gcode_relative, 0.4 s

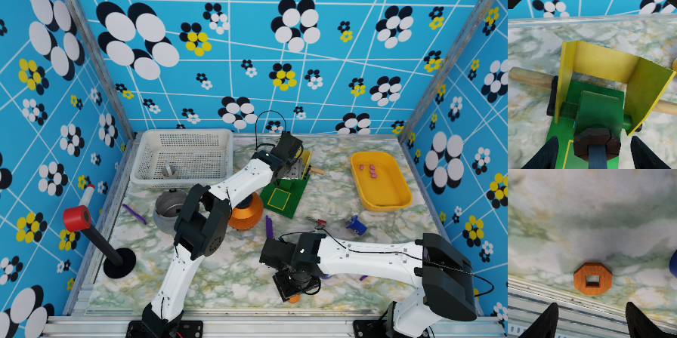R 106 -42 55, -1 0 -100, 37 -93 0, 65. L 486 -45 123, 61 -29 -74, -24 -96 17, 71. Camera -126 86 876, 62 -2 -78, -1 -100 2

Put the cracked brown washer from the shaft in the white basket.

T1 G91 G1 X0.0 Y0.0 Z0.0 A0.0 B0.0 C0.0 S64.7
T2 G91 G1 X0.6 Y-4.6 Z-2.9 A-0.1 B-1.5 C-0.9 S72.5
